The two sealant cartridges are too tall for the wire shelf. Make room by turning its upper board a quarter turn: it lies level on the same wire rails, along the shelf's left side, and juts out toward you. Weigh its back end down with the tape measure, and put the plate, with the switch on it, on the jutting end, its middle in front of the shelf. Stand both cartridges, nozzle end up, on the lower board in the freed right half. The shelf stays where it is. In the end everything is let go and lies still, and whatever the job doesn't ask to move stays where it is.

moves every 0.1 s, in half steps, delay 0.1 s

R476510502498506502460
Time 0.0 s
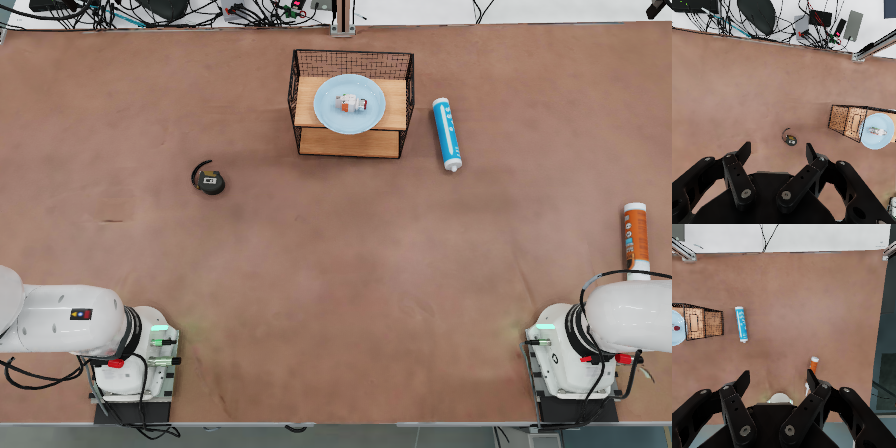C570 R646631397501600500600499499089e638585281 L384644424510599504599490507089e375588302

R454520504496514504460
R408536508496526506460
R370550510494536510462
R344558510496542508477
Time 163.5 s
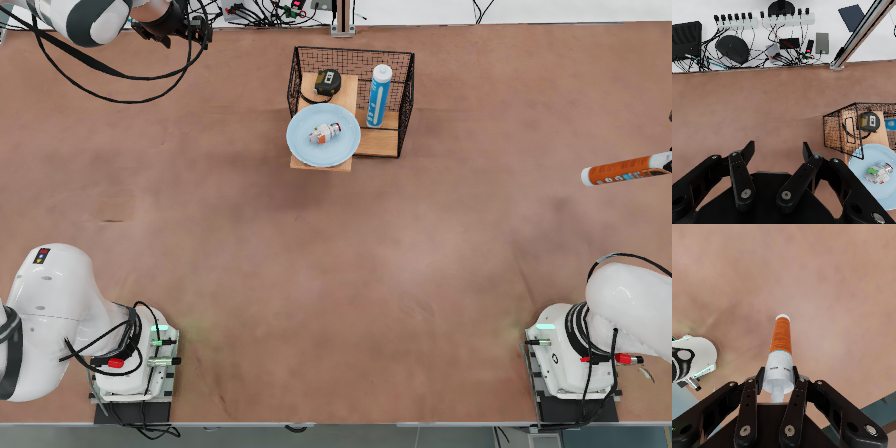C570 R674685359503600499554499584047e626589254 L419669425503594534600500491080e359589298

R366432556494474494490
R366430558492472496490
R366432560492470496490e522486540
R366434562490468498490e526480556
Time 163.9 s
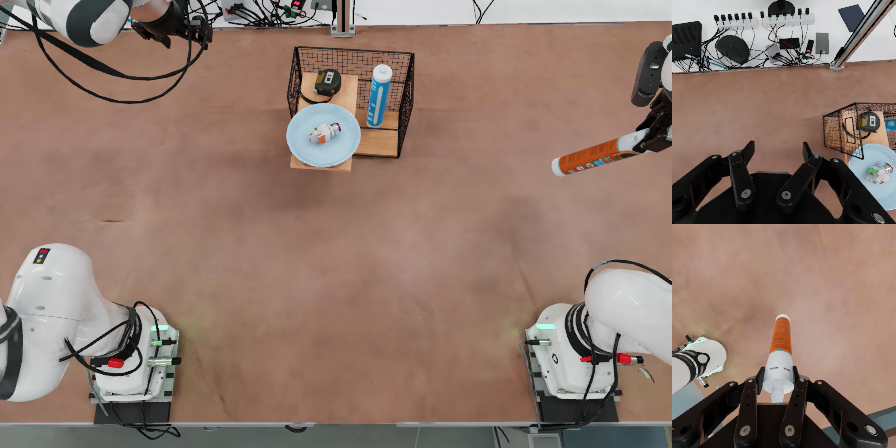C570 R652675365505600497538500592047e626590251 L419669425503594534600500491080e359589298

R364438568488468498490
R362444574486468500490
R360448580486466500490
R358452582484464500490
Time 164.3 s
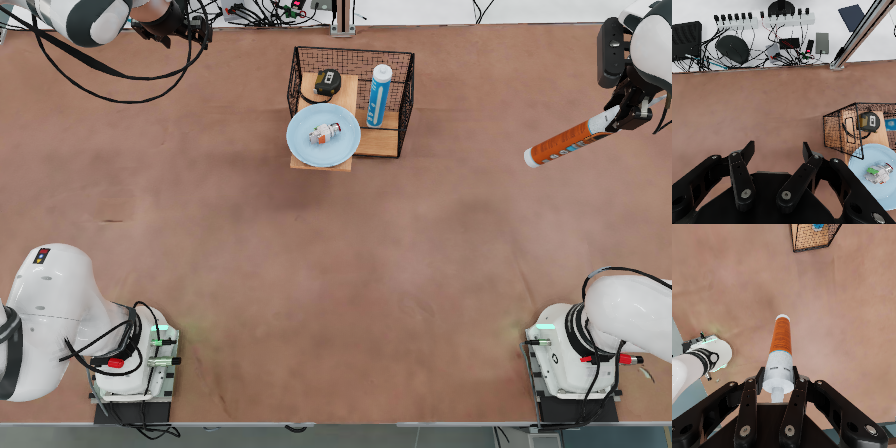C570 R631663370507600496519502598047e628588254 L419669425503594534600500491080e359589298

R356454582484462502490
R354454582486460502490
R352456582486460502490
R350458582488458502490
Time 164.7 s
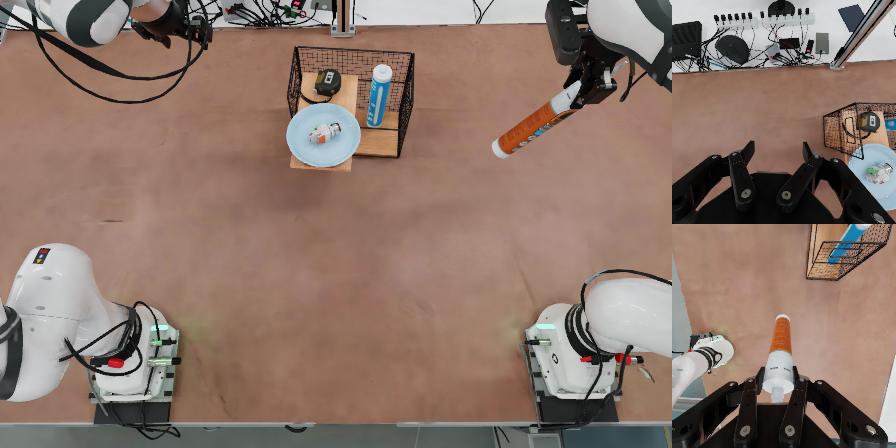C570 R609654377509599493499507600047e629586266 L419669425503594534600500491080e359589298

R350460582490458500490
R350464584492458500490
R354468588494458496490
R354472592498458492490
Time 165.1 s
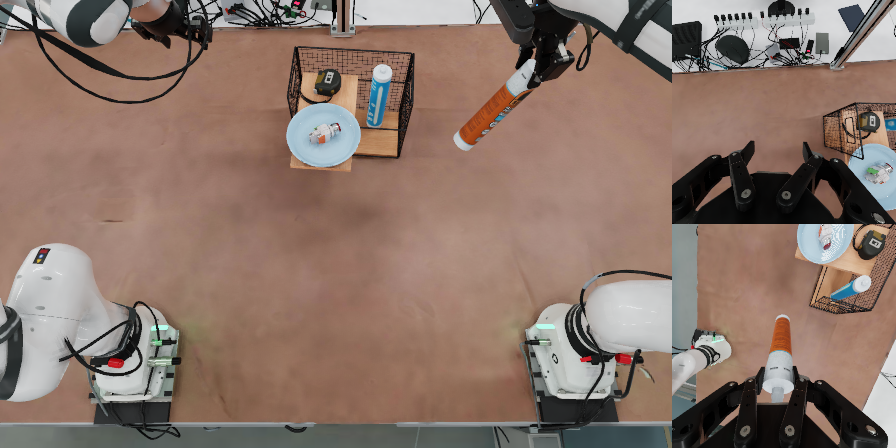C570 R585646382508599492477509597047e628586280 L419669425503594534600500491080e359589298

R352478594502458492490
R348486596506460490490
R346494596508462490490
R350506594512468488490
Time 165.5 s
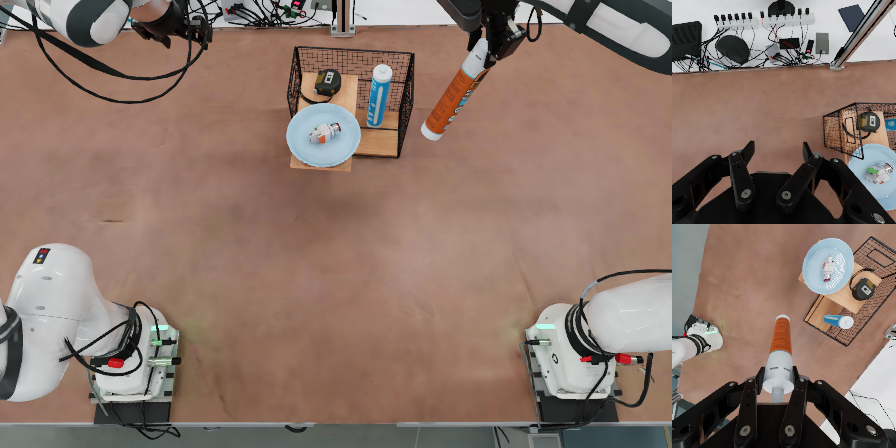C570 R563639388514599498455508589047e623589297 L419669425503594534600500491080e359589298

R352514594514472488490
R364530592516478486490
R372540590518482484490
R388556586522486482490
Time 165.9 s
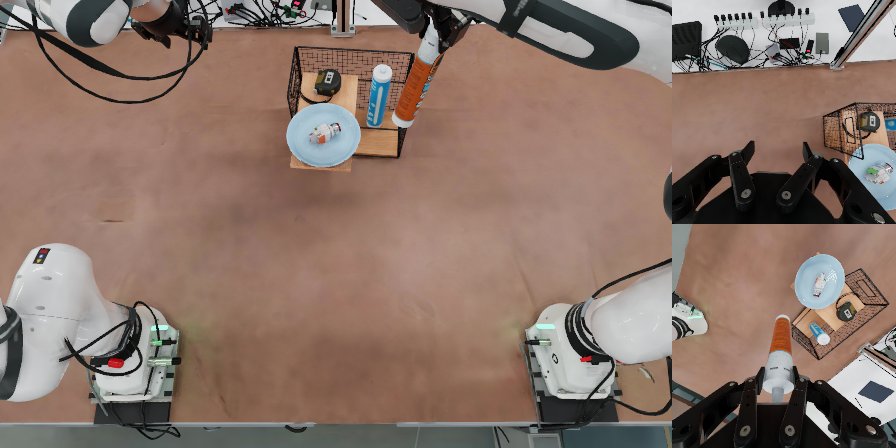C570 R542638395521597509439506579047e612598312 L419669425503594534600500491080e359589298

R400568584524488482490
R424580580524490480490
R444586578524492478490
R466586574522492478490
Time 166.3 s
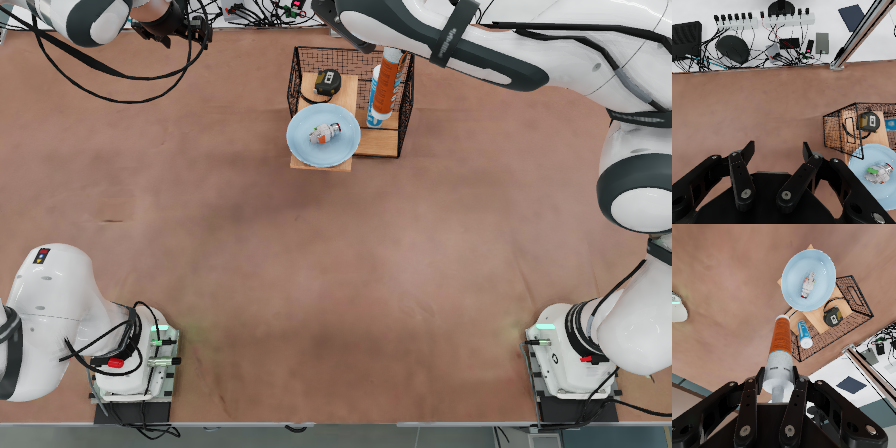C570 R528645401530593522432505573047e599608318 L419669425503594534600500491080e359589298

R476584572522494480490
R484564564518496488490
R492548554514498494490
R498532546512500496490
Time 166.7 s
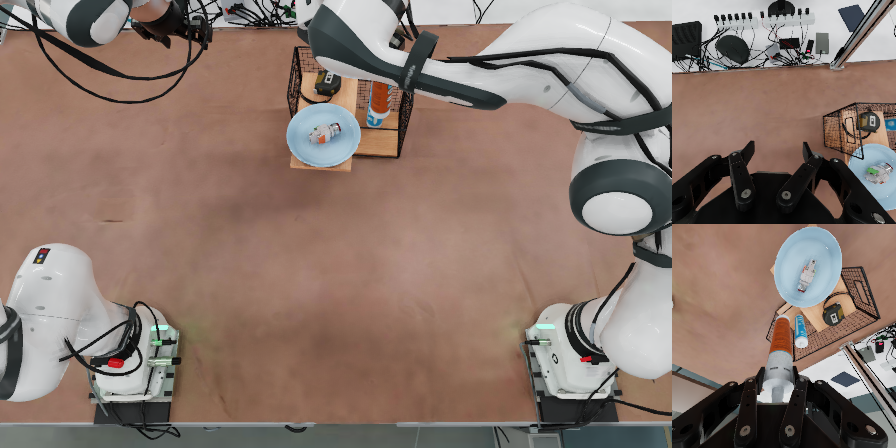C570 R524653405537589528430506571047e593612319 L419669425503594534600500491080e359589298

R500524542510500498490
R500524540510500498490
R500524540510500498490
R500526534508500498490
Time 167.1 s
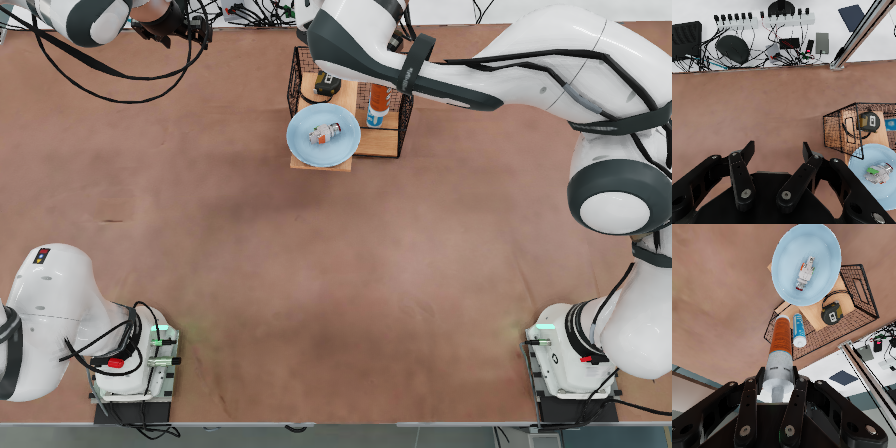C570 R524653407537588530430505571047e593613319 L419669425503594534600500491080e359589298

R502524524
R502516514
R500506504
hold
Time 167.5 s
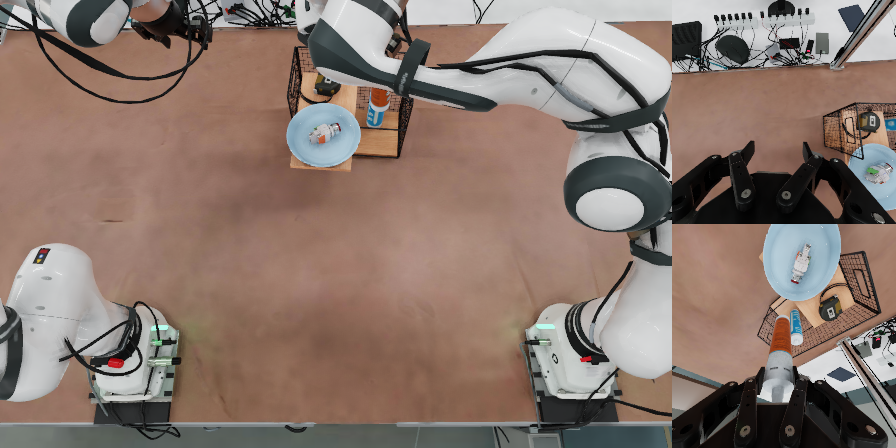C570 R524657411538586533430504571047e593614321 L419669425503594534600500491080e359589298

R498494494
R498494494
R500494496
R502494498
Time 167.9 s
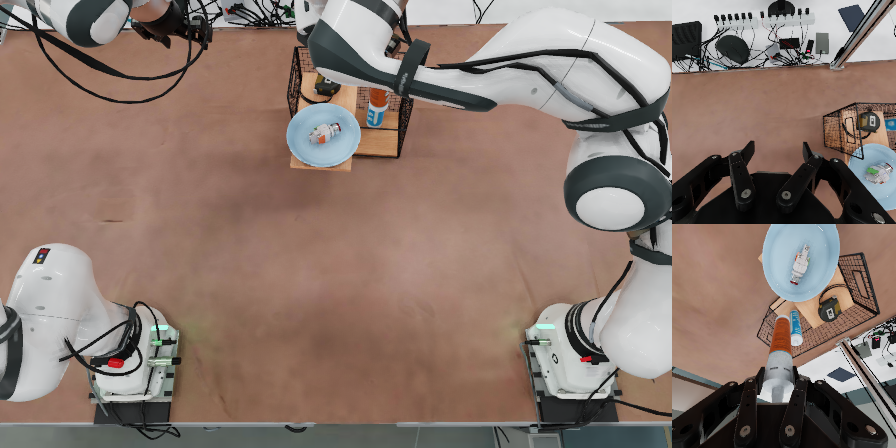C570 R524657410537587533430503571047e593614321 L419669425503594534600500491080e359589298

R504494500
R504494500
R504496500
R502496498
hold
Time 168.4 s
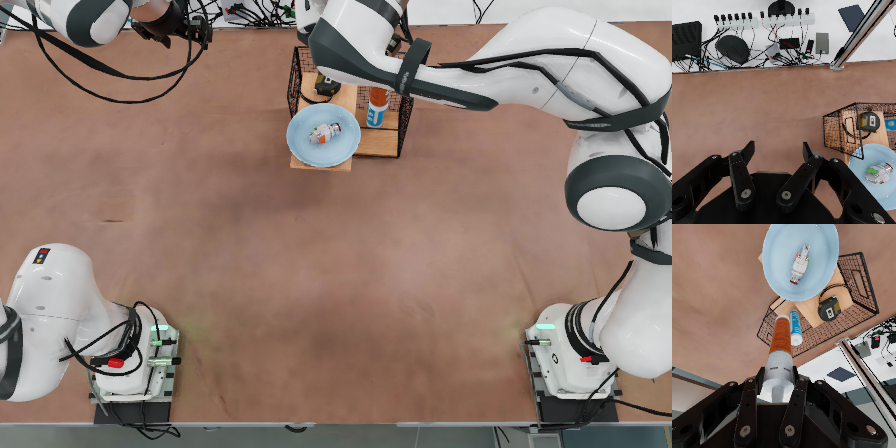C570 R524657411537587533430503571047e593614321 L419669425503594534600500491080e359589298

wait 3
R502516504
R504532508498500500490
R506550514
R506566520496500502490
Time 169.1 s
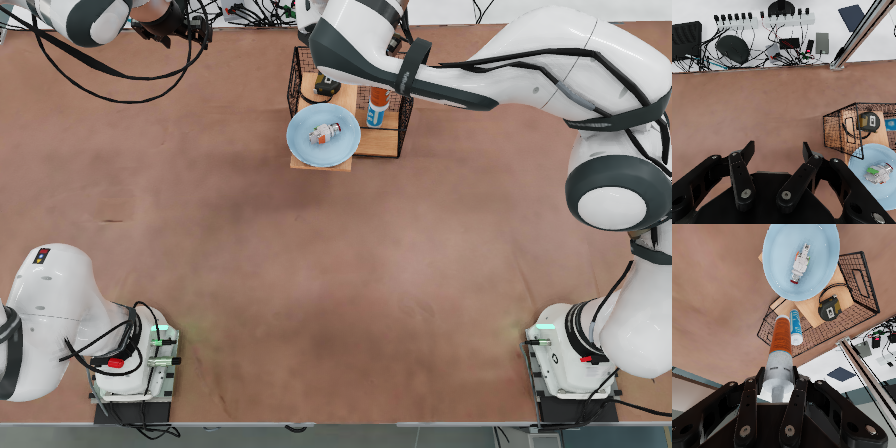C570 R524657411538587533430504571047e594614321 L419669425503594534600500491080e359589298

R502584518
R498594512
R494606504496502504490
R492610498496502506490
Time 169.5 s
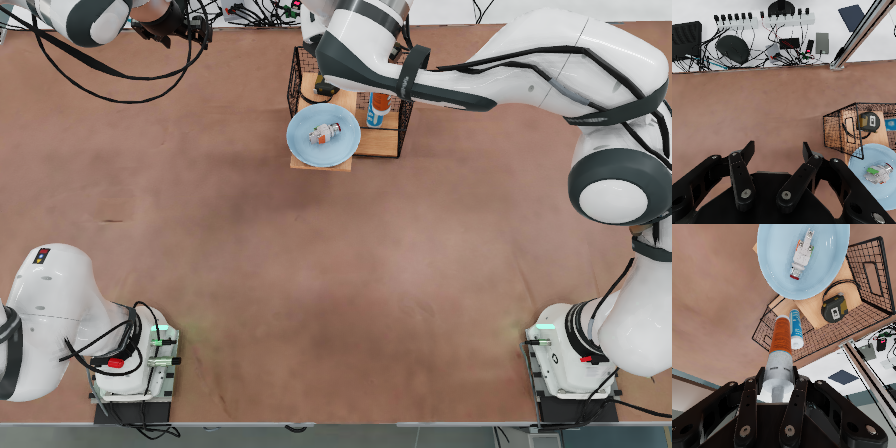C570 R526667414538586533429504571047e595614323 L419669425503594534600500491080e359589298

R492612494496502506490
R492612494496502506490
R494612494496502504490
R496612494498502504490
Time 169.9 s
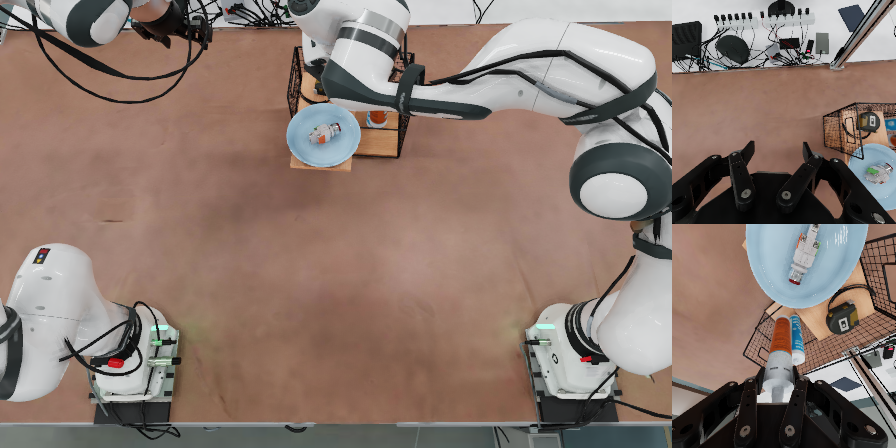C570 R525681414538587533429504570047e596614324 L419669425503594534600500491080e359589298

R496606496
R498600498
R500578500
R500560502
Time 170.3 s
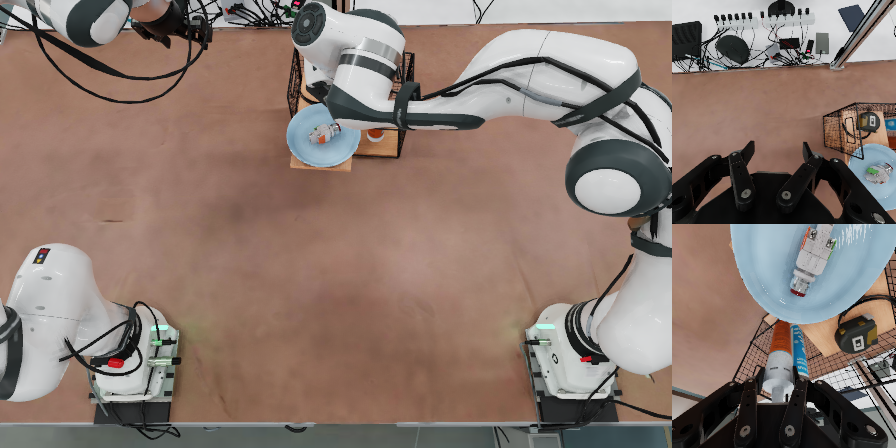C570 R524695412537587532429505570047e597616326 L419669425503594534600500491080e359589298

R500544504
R498536506
R498528506
R498522508
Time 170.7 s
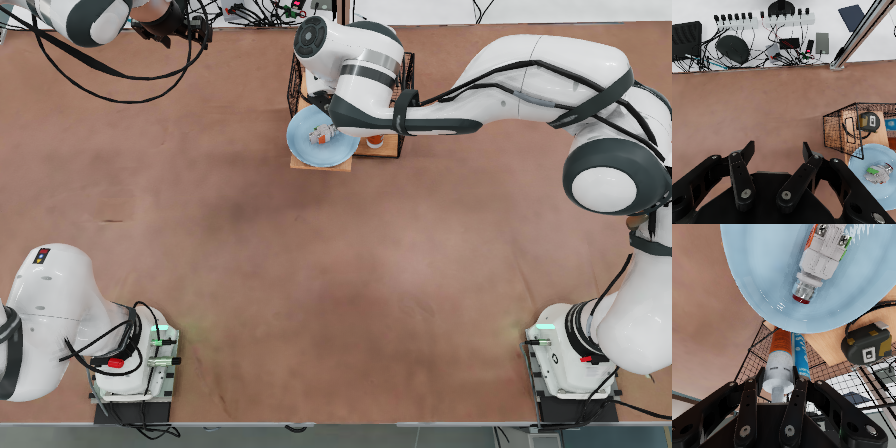C570 R525701411537587531429505570047e597616326 L419669425503594534600500491080e359589298

R500518508
R500516510
R500516510
R500516510
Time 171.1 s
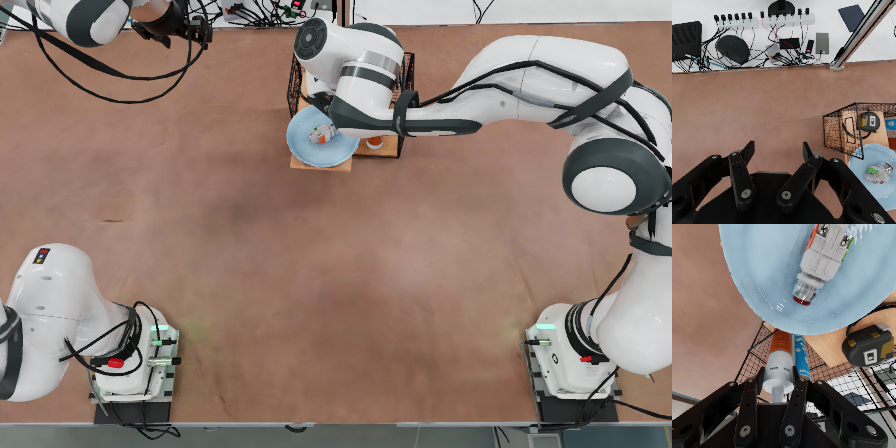C570 R525701411537587531429505571047e597616327 L419669425503594534600500491080e359589298

R500514508
R498510504
R498504502
hold
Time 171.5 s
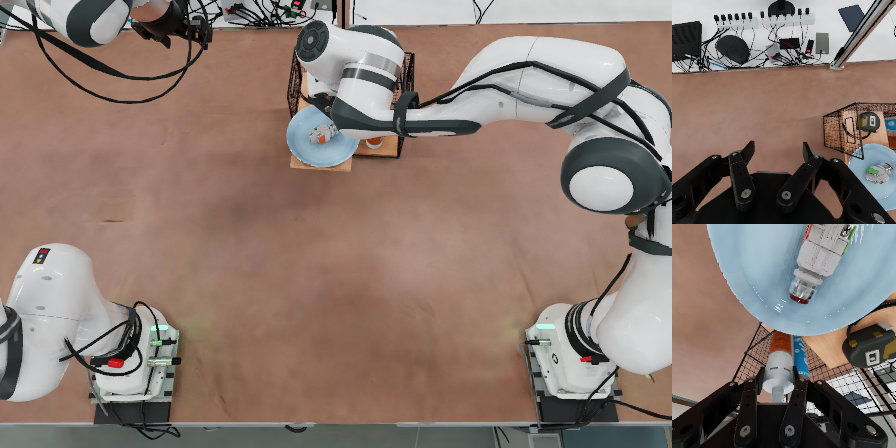C570 R525703413537587532430504571047e596617327 L419669425503594534600500491080e359589298

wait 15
R500502498
R500506498
R500506498
R500504498
R500504498498500500519
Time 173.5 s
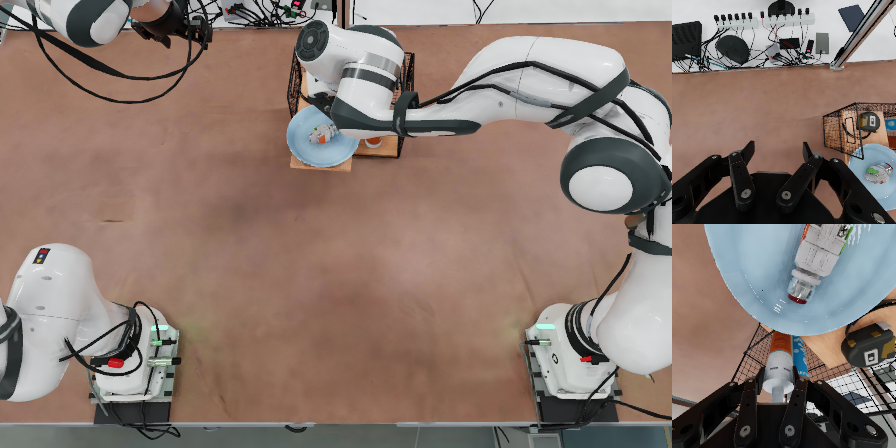C570 R524703413536588532430503571047e596617327 L419669425503594534600500491080e359589298

R500506498498500500519
R500504498498500500519
R502506498498500500515
R502506498
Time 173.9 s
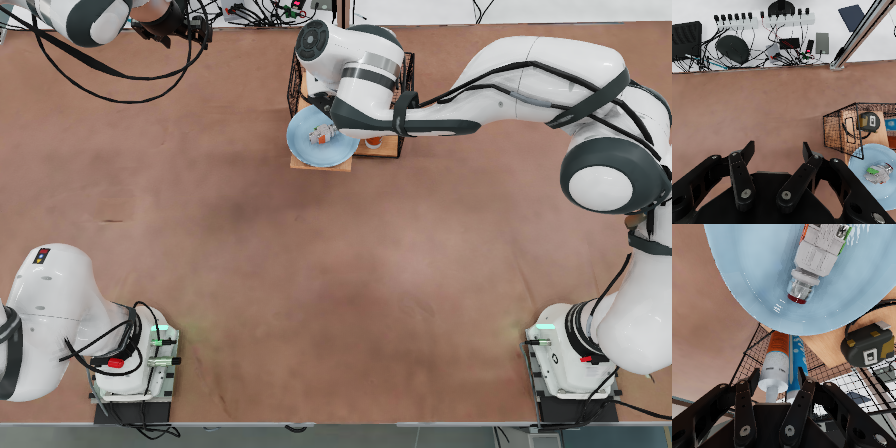C570 R524703413536588532430503571065e596617327 L419669425503594534600500491080e359589298

R502506496
R502506496
R502506496
R502506496
R502506496
R502506496
R502506496
R490492488
R480474478
R466456468
R456438462
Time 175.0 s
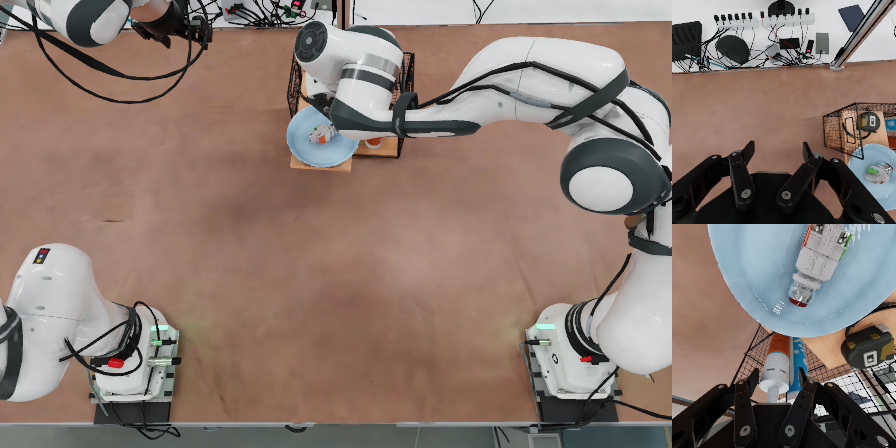C570 R523703411537587532430504571066e596617327 L419669425503594534600500491080e359589298

R450426458
R450424458
R448414456
R446406454
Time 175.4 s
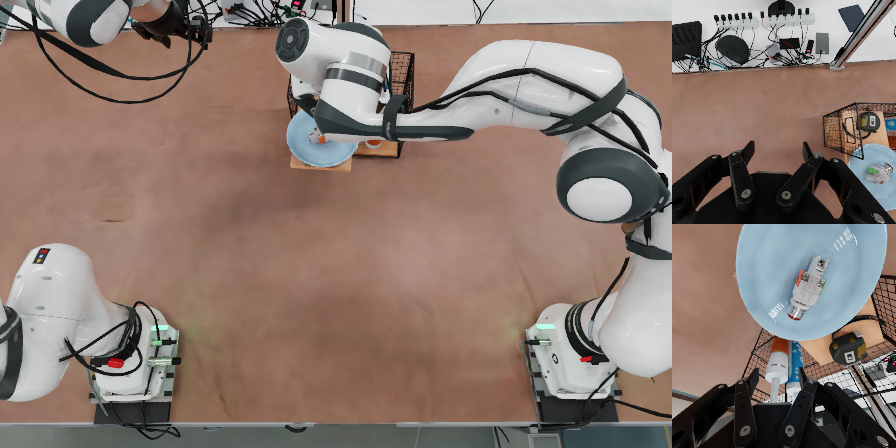C570 R517694406537587533429504571066e593617324 L419669425503594534600500491080e359589298

R442394452
R438388452496502504500
R442404458496502504500
R446424466494502504500
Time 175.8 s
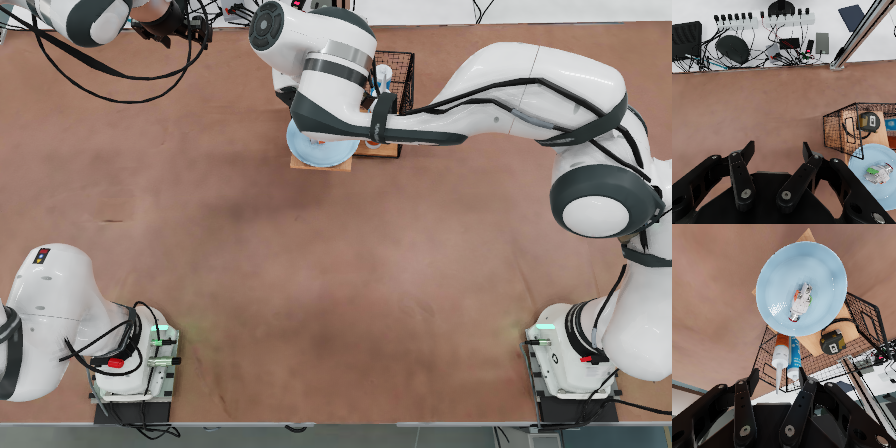C570 R510677398538586534429503571066e588617319 L419669425503594534600500491080e359589298

R460460484494502504500
R472488500496502504500
R482504508
R490508512
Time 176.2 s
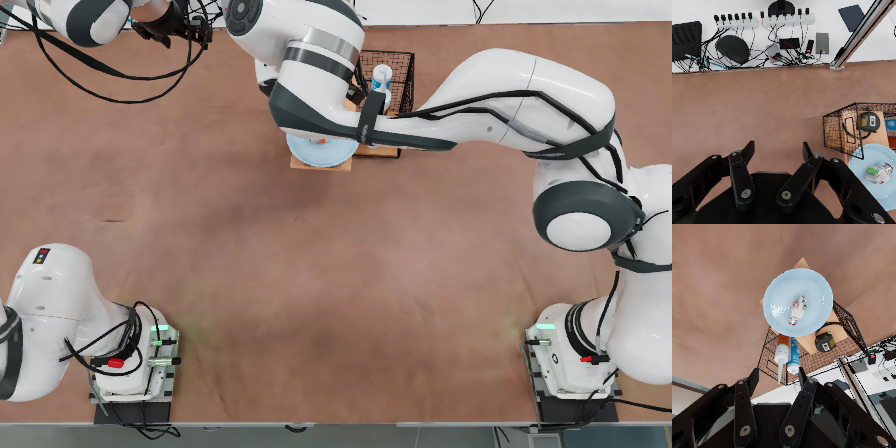C570 R506669394537587533429504571066e583621317 L419669425503594534600500491080e359589298

R494502508
R492498506
R492496504
R494496500
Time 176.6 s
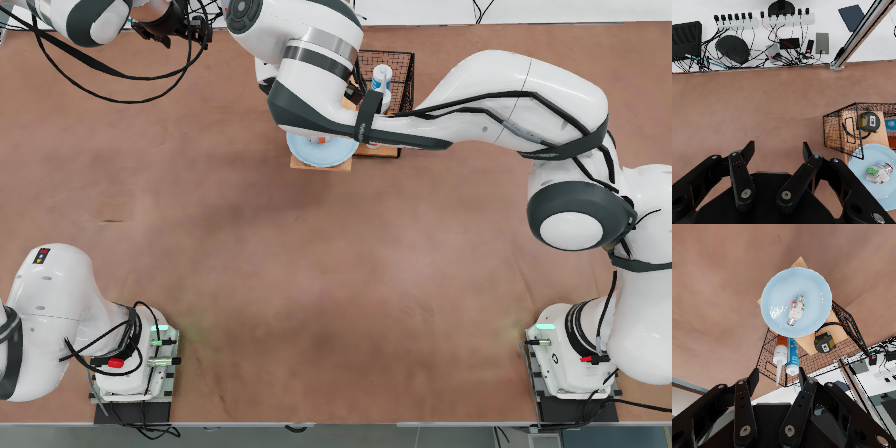C570 R505670395537587532430504571066e582622317 L419669425503594534600500491080e359589298

R496500500
hold
hold
hold
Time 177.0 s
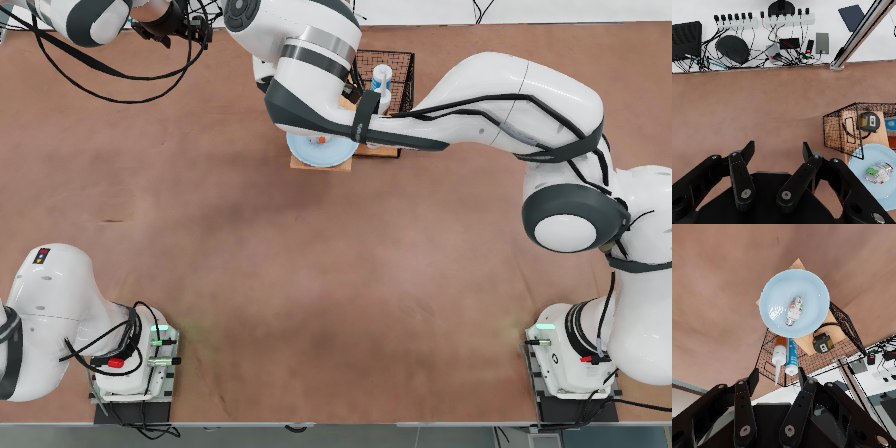C570 R504670395536587532430503571066e581624317 L419669425503594534600500491080e359589298

hold
hold
hold
hold
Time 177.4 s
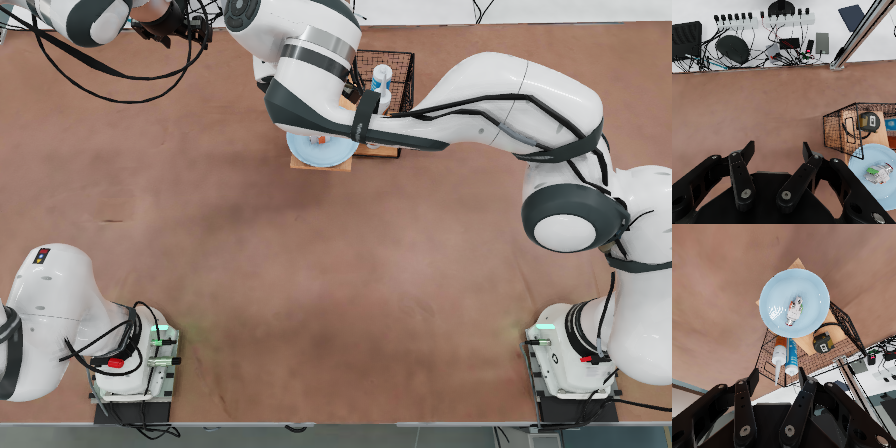C570 R504670396537587532430503571066e581624317 L419669425503594534600500491080e359589298

hold
hold
hold
hold
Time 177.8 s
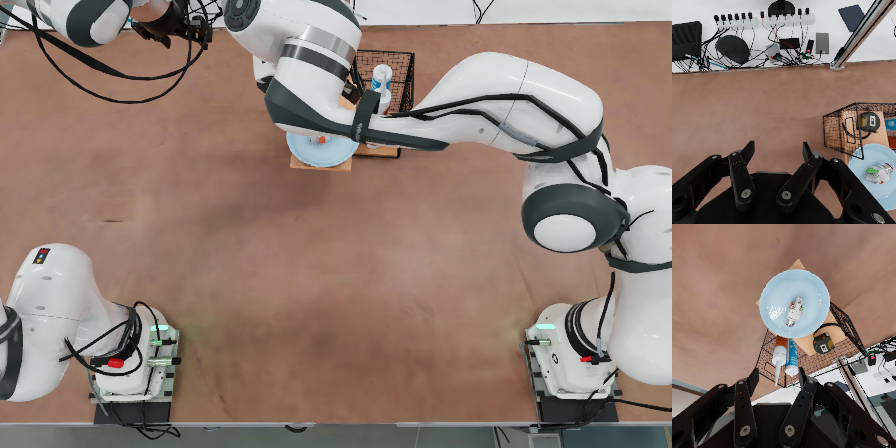C570 R504670395536588532430503571066e581624317 L419669425503594534600500491080e359589298

hold
hold
hold
hold
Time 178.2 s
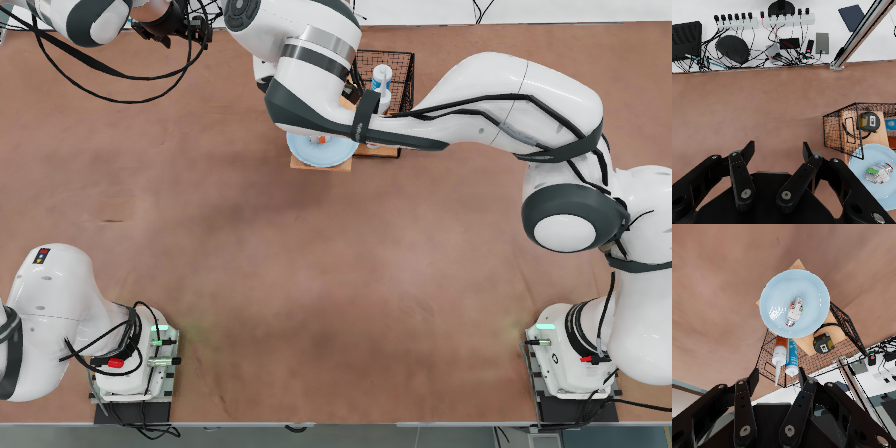C570 R504670395536588532430503571066e581624317 L419669425503594534600500491080e359589298

done
